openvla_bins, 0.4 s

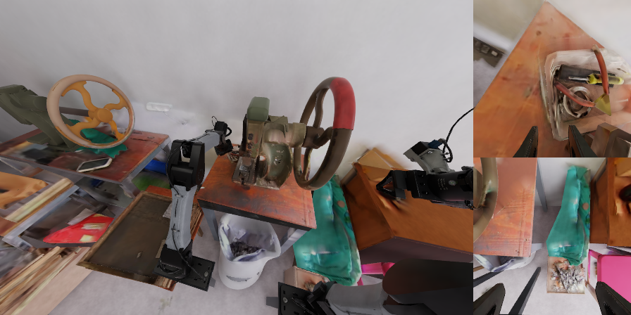R 461 93 374, 8 31 95, 98 15 -13, 92. L -60 -40 839, 18 23 96, 92 -39 -8, 31. Camera 644, 0 -72 -69

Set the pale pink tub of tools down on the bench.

128 128 128 128 128 128 255 131 142 158 128 130 130 84
